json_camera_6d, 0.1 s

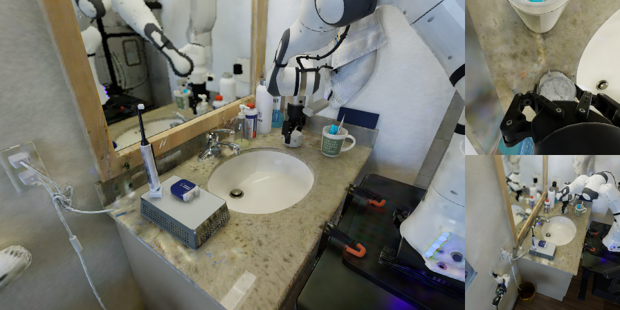R 261 -66 1075, 2 86 51, -69 38 -62, 87. Camera 516, -1 -86 -51
{"arm": {"position": [0.261, -0.066, 1.075], "rotation": [0.727, 0.336, -0.599, -0.686, 0.379, -0.621], "gripper": 0.087}}

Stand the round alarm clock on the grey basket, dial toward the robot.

{"arm": {"position": [0.262, -0.066, 1.078], "rotation": [0.730, 0.339, -0.594, -0.684, 0.386, -0.619], "gripper": 0.087}}
